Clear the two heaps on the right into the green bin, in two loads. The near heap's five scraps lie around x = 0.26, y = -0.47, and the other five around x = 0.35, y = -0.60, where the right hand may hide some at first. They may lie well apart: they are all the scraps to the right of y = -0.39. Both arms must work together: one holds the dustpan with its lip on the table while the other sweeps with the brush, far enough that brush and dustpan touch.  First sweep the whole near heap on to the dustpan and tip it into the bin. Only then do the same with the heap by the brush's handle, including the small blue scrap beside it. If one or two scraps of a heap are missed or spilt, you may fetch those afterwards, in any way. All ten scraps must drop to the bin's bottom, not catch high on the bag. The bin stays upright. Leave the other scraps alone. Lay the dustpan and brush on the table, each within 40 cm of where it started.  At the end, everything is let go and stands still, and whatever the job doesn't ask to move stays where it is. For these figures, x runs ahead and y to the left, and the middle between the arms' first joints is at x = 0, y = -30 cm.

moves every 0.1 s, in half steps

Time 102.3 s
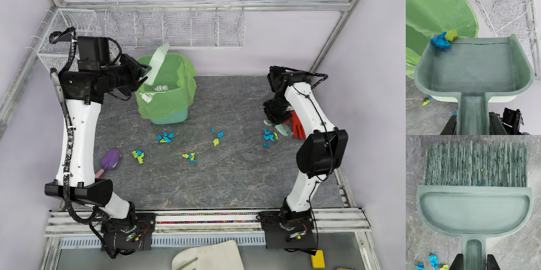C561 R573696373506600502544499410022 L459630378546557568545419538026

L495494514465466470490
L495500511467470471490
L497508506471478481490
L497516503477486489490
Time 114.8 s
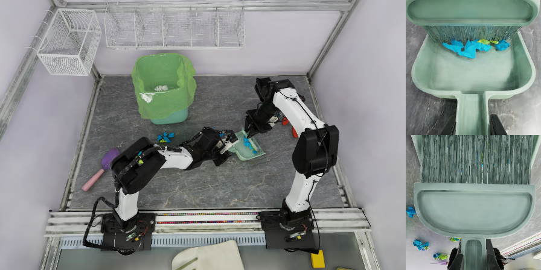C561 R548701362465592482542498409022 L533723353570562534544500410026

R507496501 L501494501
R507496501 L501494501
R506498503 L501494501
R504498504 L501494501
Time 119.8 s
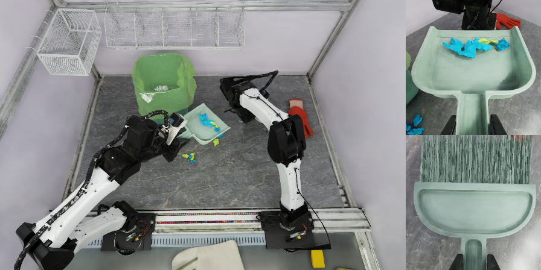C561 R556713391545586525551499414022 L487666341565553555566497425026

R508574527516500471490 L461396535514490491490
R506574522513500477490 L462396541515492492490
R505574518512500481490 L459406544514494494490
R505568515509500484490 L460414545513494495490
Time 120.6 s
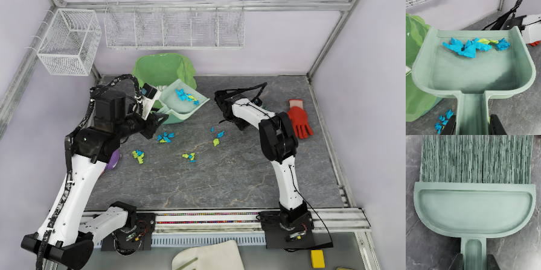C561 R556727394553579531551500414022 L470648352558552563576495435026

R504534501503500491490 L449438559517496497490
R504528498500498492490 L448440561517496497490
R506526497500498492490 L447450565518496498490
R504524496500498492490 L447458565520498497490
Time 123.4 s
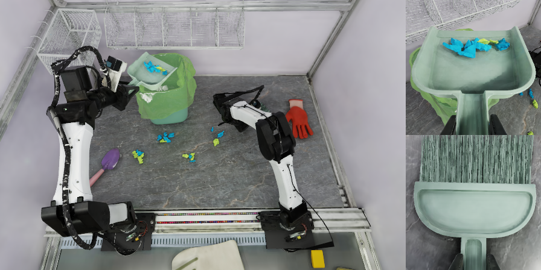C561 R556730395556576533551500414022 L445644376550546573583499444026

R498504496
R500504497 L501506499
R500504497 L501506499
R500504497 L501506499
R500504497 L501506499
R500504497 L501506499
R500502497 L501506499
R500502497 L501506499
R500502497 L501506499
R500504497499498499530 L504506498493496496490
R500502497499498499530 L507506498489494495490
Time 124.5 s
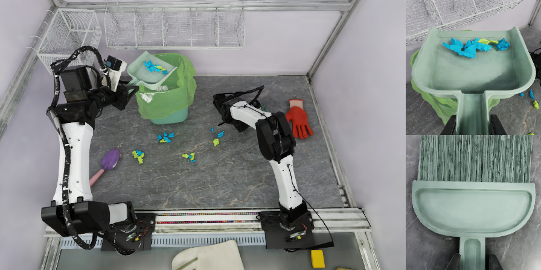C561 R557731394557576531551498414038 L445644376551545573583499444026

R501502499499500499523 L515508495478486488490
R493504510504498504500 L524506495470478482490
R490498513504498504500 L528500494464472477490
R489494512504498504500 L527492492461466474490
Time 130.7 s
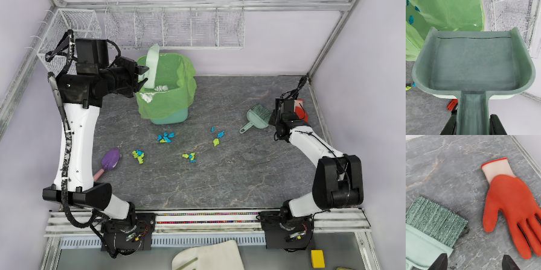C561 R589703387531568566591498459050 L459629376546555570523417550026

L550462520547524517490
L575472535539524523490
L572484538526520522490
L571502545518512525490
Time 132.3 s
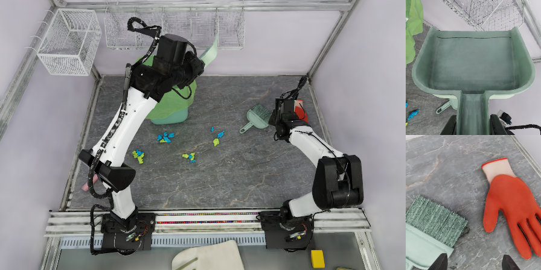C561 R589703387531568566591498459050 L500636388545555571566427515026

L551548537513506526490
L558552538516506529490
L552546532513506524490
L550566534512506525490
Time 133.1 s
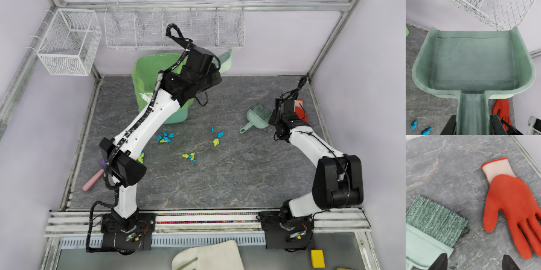C561 R589703387531568566591498459050 L513651395539557572581442503026

L538586530512506528490
L541594533514508529490
L536580529511506527490
L532586527511508527490
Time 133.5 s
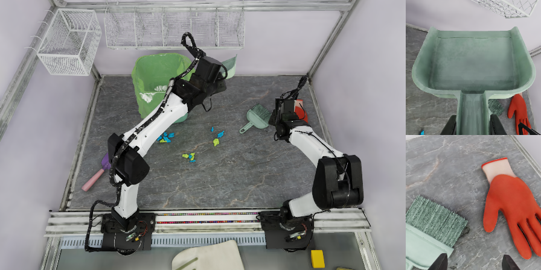C561 R589703387531568566591498459050 L517662397535559573587451497026

L529588527512508528490
L529600527512508531490
L526586525511506527490
L525592523509508528490
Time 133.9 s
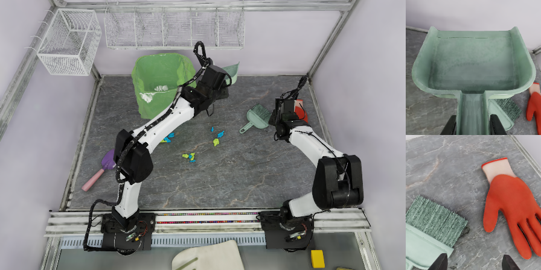C561 R589703387531568566591498459050 L520673400532560574592461492026

L522594523511508529490
L522602526512510531490
L520592522509508525490
L519596521509508528490
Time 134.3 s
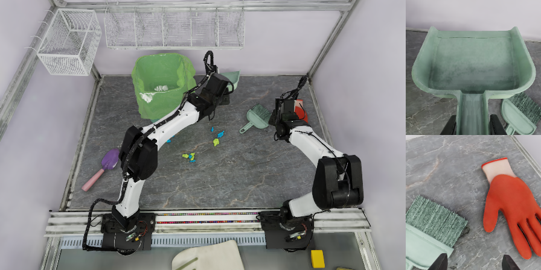C561 R589703387531568566591498459050 L521685403529560574595472486026

L518596522511508529490
L519604524512508531490
L516592518509508528490
L512598517508508527490
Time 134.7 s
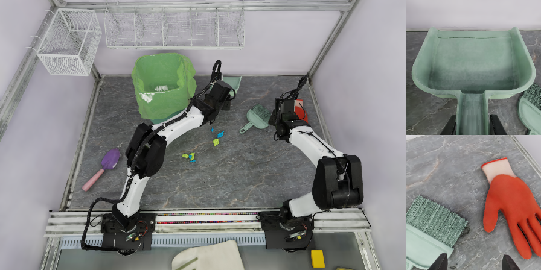C561 R589703387531568566591498459050 L523696406526560576597483481026

L512598517509508525490
L512602519511506527490
L509616517509506525490
L507622513506504522490
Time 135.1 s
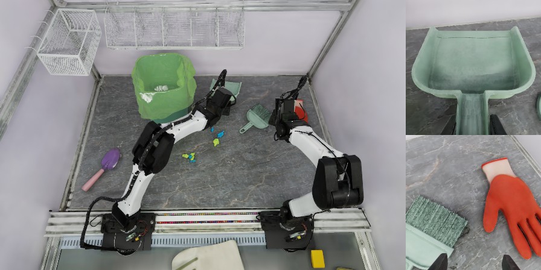C561 R589703387531568566591498459050 L524708408523560577597492477026

L504600507505504518490
L504590504505502513490
L504584501505500510490
L503576500504500507490
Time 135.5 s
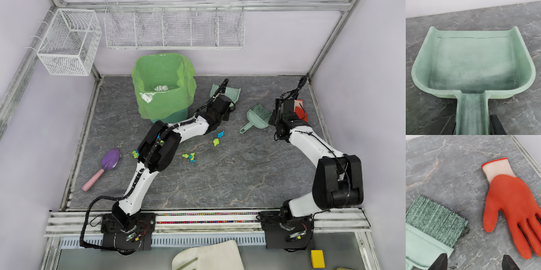C561 R589703387531568566591498459050 L525719409522559577597496475026

L500574497502498507490
L500558494500498508534
L501542496502498507534
L501534496502498507527
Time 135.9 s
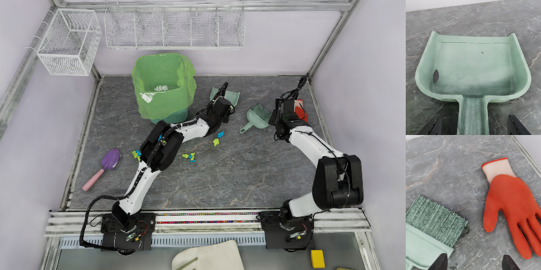C561 R589703387531568566591498459050 L525722410522558578597496476057

L498538493499500507500
L498542490497500509500
L498544490496500510500
L497544489496500510500
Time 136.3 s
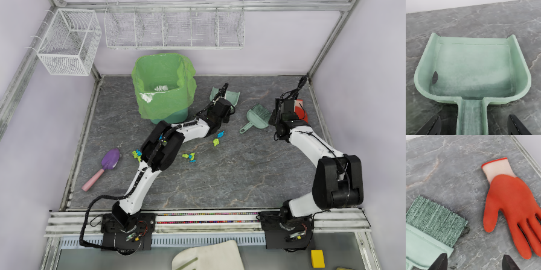C561 R589703387531568566591498459050 L525724410522558579597497476058

L497536489496500507500
L497516494
L497478494
L497448492
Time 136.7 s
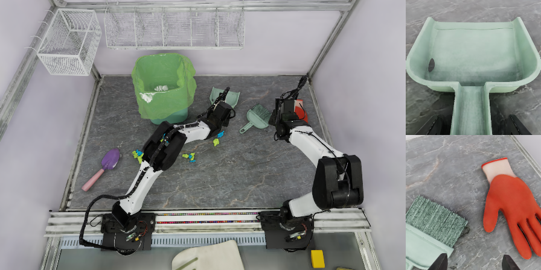C561 R589703387531568566591498459050 L525728408520560578597500476058

L492420473
L489390456
L487366441
L487358435507498493500
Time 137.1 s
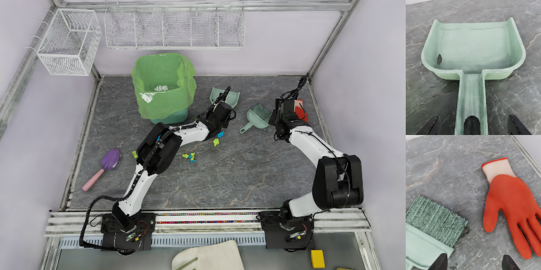C561 R589703387531568566591498459050 L523719401520561577597502474058

L484388444504498493500
L483426457
L484460476
L485478486
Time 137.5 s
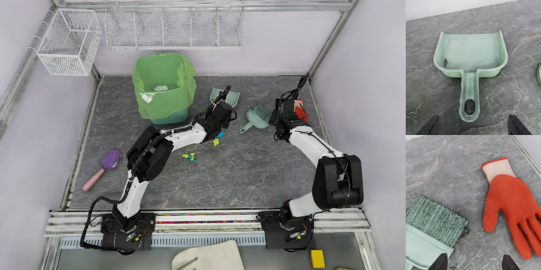C561 R589703387531568566591498459050 L523710396520559578596501474058

L488476492
L491470495
L493468493
L493468493
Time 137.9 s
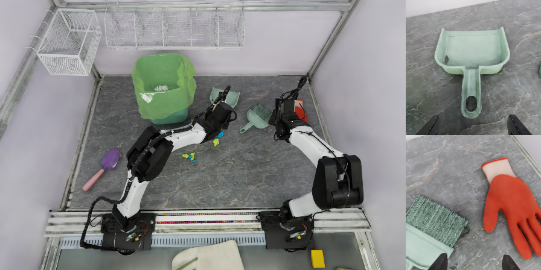C561 R589703387531568566591498459050 L522711395520560577597501474058

L493468496
L496472499
L499484499
hold
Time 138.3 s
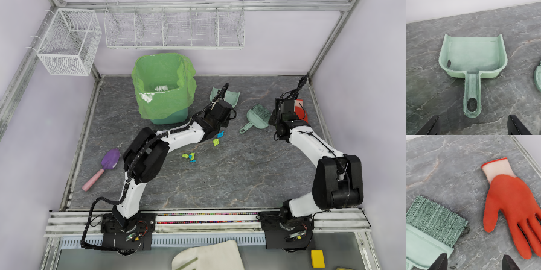C561 R589703387531568566591498459050 L521706395521559578597499475058

L500506500
L500506500
L501504501
L501504501
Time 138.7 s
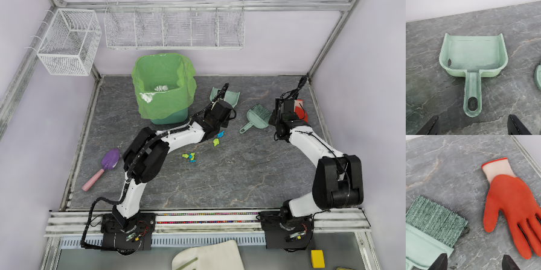C561 R589703387531568566591498459050 L521706395520559578597499475058

L501504501
L501504501
L501504501
L501504501
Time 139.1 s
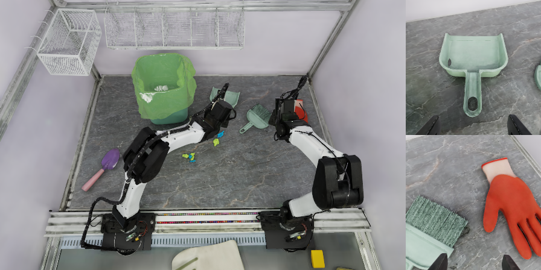C561 R589703387531568566591498459050 L521706395520559578597499475058

L501504501
hold
hold
hold
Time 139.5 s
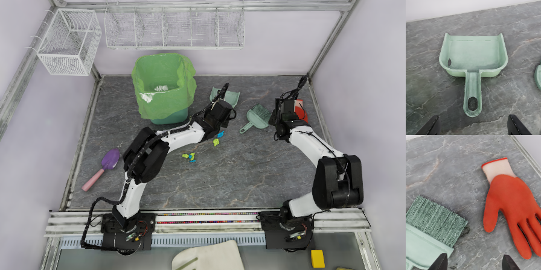C561 R589703387531568566591498459050 L521706395520559578597499475058

hold
hold
hold
hold
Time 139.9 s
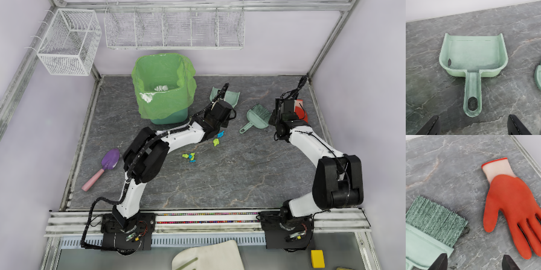C561 R589703387531568566591498459050 L521706395520559578597499475058

done
